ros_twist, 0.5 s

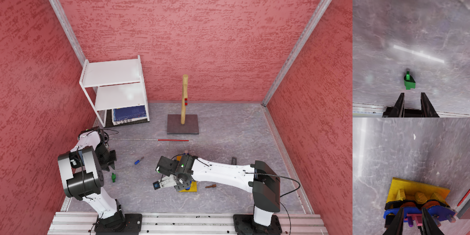R 164 45 104, 23 8 -97, 91 35 24, 26. L 231 386 60, -18 -10 -98, 37 -93 3, 22. Camera -116 57 901, 63 0 -77, 1 -100 1

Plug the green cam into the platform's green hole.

right_twist: {linear: {x: 0.043, y: 0.073, z: -0.020}, angular: {x: 0.02, y: -0.51, z: 0.45}}
right_gripper: {position: 0.026}
left_twist: {linear: {x: 0.000, y: -0.001, z: 0.000}, angular: {x: -0.01, y: -0.01, z: 0.00}}
left_gripper: {position: 0.023}
